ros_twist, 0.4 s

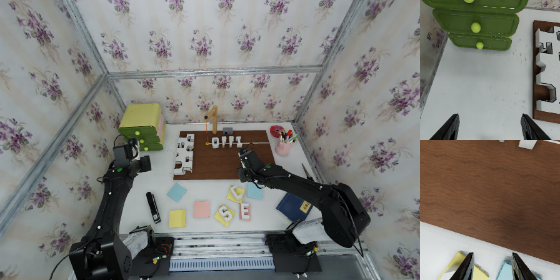R 305 -131 94, 54 15 -83, 27 -96 0, 40. L 323 361 186, 70 10 -71, 14 -99 0, 68. Camera -124 35 866, 64 0 -77, -2 -100 -2

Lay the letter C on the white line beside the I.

right_twist: {linear: {x: -0.132, y: 0.016, z: -0.014}, angular: {x: 0.00, y: -0.01, z: 0.22}}
right_gripper: {position: 0.039}
left_twist: {linear: {x: 0.000, y: 0.000, z: 0.000}, angular: {x: 0.00, y: 0.00, z: 0.00}}
left_gripper: {position: 0.068}
